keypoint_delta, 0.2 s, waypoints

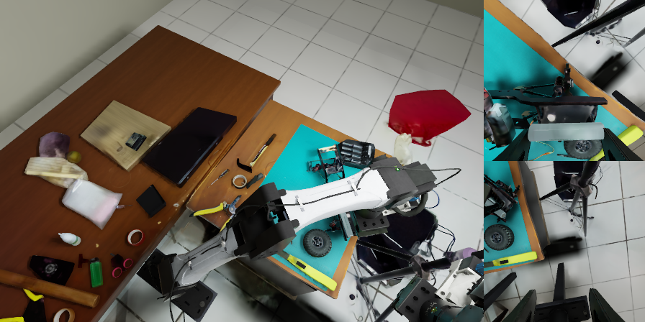R 317 559 4, 20 96 21, 71 0 -70, 54. L 299 683 207, 13 99 2, 14 0 -99, 70. Camera 784, 0 88 48, 100 0 0

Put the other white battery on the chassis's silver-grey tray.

R500500500497500503503500497 L500500500499500510501500490
